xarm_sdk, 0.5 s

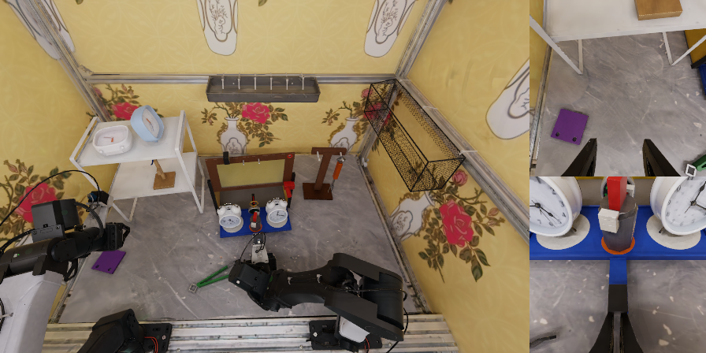R 236 -51 36, 81 10 -58, 11 -99 -1, 5. L 236 345 215, 62 0 -78, 2 -100 1, 44. Camera -63 -63 801, 65 -2 -76, -2 -100 1
right.set_servo_cartesian([236.2, -50.8, 36.2, -178.8, -54.5, 5.4])
right.set_gripper_position(43)
left.set_servo_cartesian([236.4, 345.0, 215.0, 179.4, -38.3, 1.4])
left.set_gripper_position(406)

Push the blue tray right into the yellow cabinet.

right.set_servo_cartesian([281.3, -35.9, 39.3, -176.3, -55.3, 4.2])
right.set_gripper_position(35)
left.set_servo_cartesian([236.5, 345.1, 215.0, 179.4, -38.4, 1.4])
